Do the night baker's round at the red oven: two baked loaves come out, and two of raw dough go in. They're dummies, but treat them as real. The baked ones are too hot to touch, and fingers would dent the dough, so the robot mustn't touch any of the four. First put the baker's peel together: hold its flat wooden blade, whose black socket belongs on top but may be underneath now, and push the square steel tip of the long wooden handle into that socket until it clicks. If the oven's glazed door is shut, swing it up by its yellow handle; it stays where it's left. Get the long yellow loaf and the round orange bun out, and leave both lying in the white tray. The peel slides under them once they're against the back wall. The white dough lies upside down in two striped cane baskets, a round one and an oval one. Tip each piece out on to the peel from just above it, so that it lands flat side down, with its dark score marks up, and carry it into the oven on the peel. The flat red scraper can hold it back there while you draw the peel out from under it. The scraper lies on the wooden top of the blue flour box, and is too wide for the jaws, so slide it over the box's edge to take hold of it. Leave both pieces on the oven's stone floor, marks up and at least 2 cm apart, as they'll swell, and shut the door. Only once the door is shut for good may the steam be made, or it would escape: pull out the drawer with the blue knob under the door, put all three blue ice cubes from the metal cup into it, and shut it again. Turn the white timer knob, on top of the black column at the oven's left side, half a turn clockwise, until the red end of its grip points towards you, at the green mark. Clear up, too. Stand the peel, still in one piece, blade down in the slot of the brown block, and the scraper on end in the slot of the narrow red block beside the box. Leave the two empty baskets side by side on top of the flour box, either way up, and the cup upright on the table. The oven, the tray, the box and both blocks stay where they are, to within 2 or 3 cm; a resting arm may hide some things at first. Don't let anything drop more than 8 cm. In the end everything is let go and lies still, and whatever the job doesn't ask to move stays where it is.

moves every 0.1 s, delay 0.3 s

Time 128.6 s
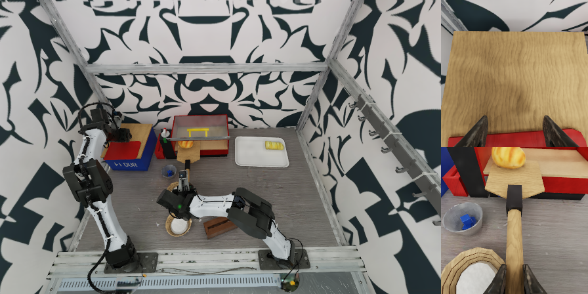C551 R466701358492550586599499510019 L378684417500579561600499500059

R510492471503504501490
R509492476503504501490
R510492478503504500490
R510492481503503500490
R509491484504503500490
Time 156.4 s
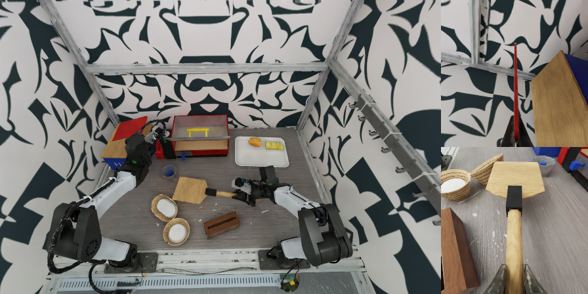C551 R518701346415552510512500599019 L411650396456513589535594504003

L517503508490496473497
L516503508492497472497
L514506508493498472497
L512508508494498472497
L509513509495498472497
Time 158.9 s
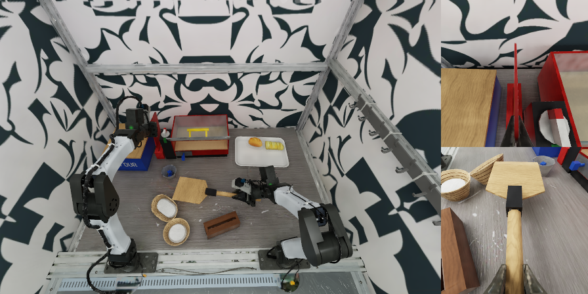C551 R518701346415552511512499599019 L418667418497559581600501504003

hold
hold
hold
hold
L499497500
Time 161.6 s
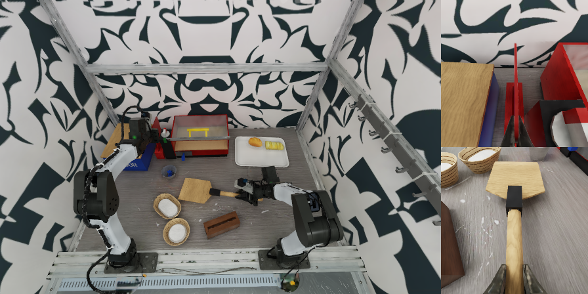C551 R523710350417555511514500599019 L417678419497554584600499504003

R505493511498497504490 L500491495511500501497
R504490510498497504490 L500490496509500502497
R503484508498497504490 L500490499507499502497
R501482504497497504490 L500492499505499502497
R500483501496498504490 L500493500504500502497
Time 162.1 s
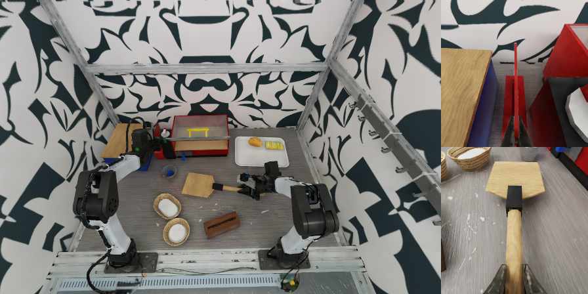C551 R526709357417555513514497599019 L417687417497547588600499504003

R499487499496498504490 L500493500503500501497
R499487499497498504490 L501492500503500501497
R499486500498498504490 L501492500
R499483502498499504490 L500493500
R499482502499499504490 L500492500
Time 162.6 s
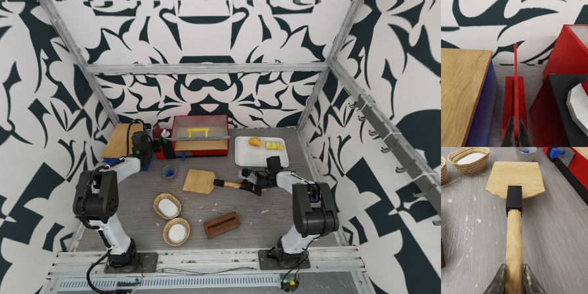C551 R527705359417555512513498599019 L417687416497545589600498504003

R499483502499499504490 L500493500
R499484501499499504490 L500493500
R499485501499499505490 L500493500
R498486501500498505490 L500493500
R498487501500498505490 L500493500
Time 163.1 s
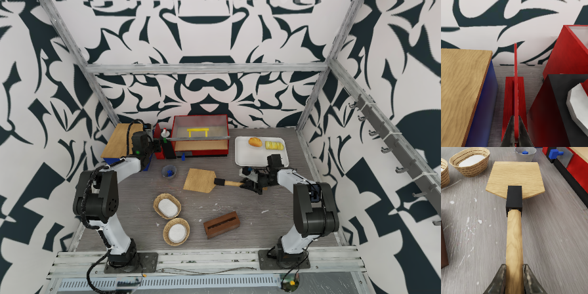C551 R528703360418556512513499599019 L417687416497544590600498504003

R497488501500498504490 L500493500
R497489500500499504490 L501493500
R497489500499499504490 L500493500
R497489500499499504490 L500493501
R497489500500499504490 L500493501
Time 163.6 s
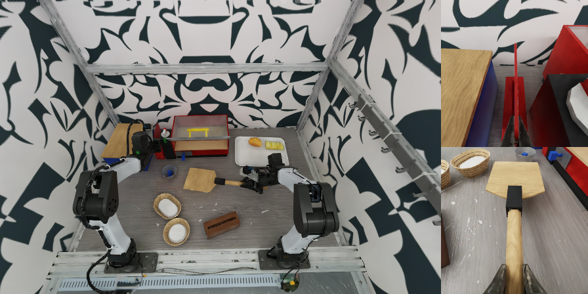C551 R528702360418555511513499599019 L417687416497544590600498504003

R497489501500499504490 L500493501
R497489501500499504490 L499493501
R497489501500499504490 L499493501
R497489501500499504490 L499493501
R497489501500499504490 L499493501
R497490501500499504490 L499493501
R498493500500499503490 L499494501
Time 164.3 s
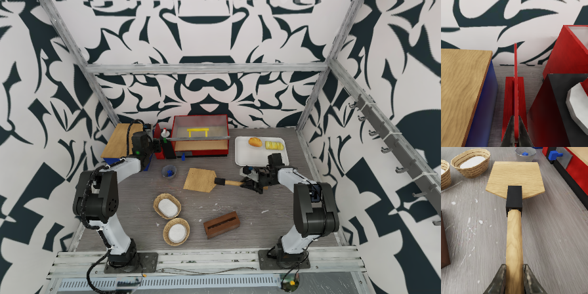C551 R528702360417555511513499599019 L417687416497544590600499504003

R499496499 L499494501
R500498499 L499494501
L499494501
L499494501
L499494501
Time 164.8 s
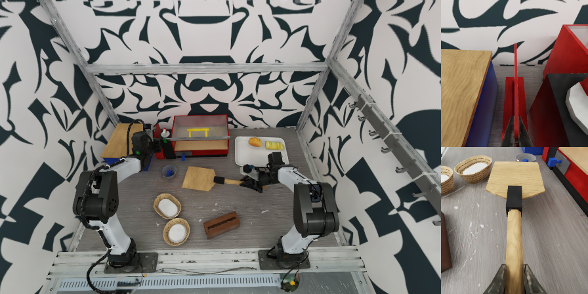C551 R528700360416553510512500599019 L417687416497544590600499504003

L499495501
L500496501
L500497501
L500497501
L500498501
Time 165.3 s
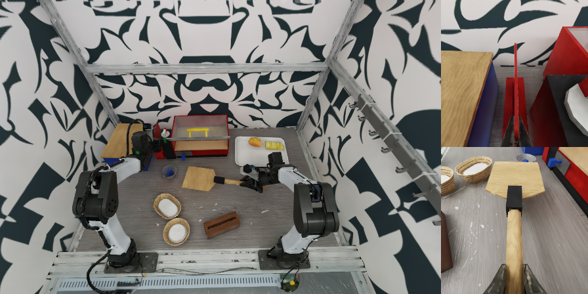C551 R528699360416553510512500599019 L417686416497543590600500504003

L501498501
R496501504 L501497501
R493503508 L500498501
R486506516 L500497501501500500522
R480510523 L500497501500500500522
R480514523497500500490 L501496495500500500516
R484515520497500499490 L503500489
R491512514498501499490 L504501477496502499500
R495510509 L504505467494502499500
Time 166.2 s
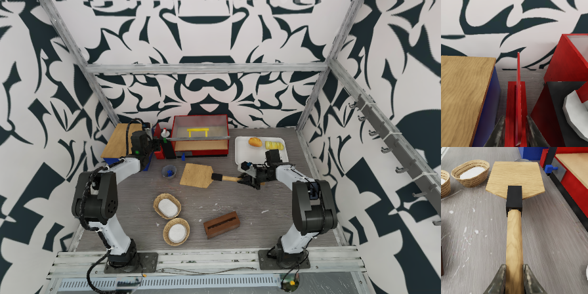C551 R524698364415551510510498599019 L416683417495540591600500505023

R497510505498502498490 L507510458492503500500
R498511503498502498490 L511514455490504501500
R498511503498501498490 L513522463489504501500
R498511502498501498490 L517528462487505503500
R498511502498501498490 L519533460486506504500
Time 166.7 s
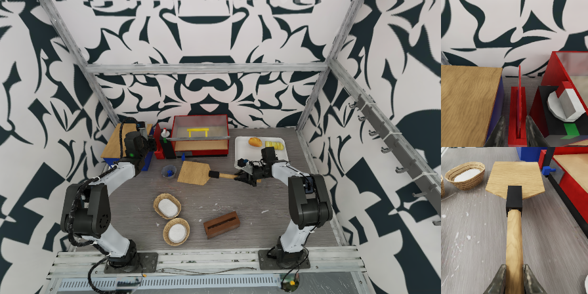C551 R521699368414551510510498599019 L416672408494534594600500506023

R498511502498501498490 L520535457485506505500
R498511502498501498490 L520532455486507505500
R498511502498501498490 L520532455486507505500
R498511502498501498490 L520536454485507506500
R499511501498501498490 L520539454485506507500
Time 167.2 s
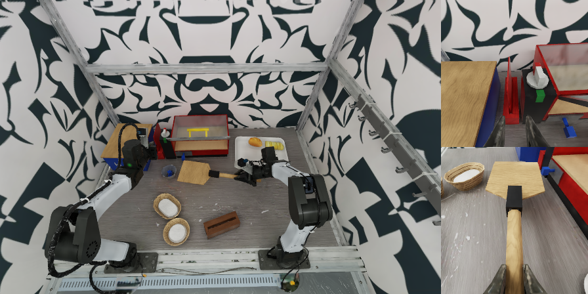C551 R521699368414550510511498599019 L422668394497534594600504502023

R500509501498501498490 L520541454485506507500
R501507500 L518542454484506507500
R502506500 L517543454484506508518
R502506500 L517543454484505508518
R502506500 L517545454484505509511
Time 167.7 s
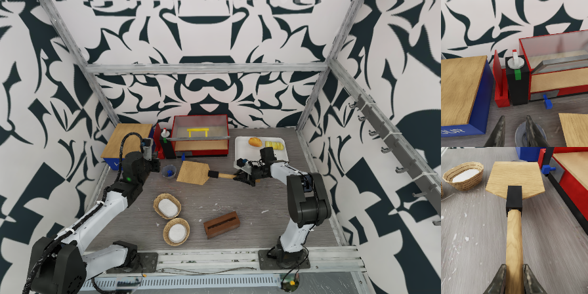C551 R520700369414550510511500599019 L431667378503534594599509494023

R502506500 L515547454484504510500
R502505500 L513548454484504510500
R502505500 L512549455484503510500
R501504499 L511550456484502510500
R501503499 L510551456484502511500
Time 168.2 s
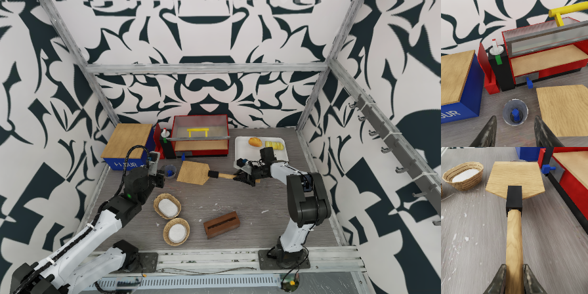C551 R520701369414550509511500599019 L440669362509536593598514485041

R501503499 L508551456484501512500
R501503499 L506551456485500513500
R501503499 L504551457486500514500
R501503499 L501551458487499515500
R501503499 L499550459488498516500
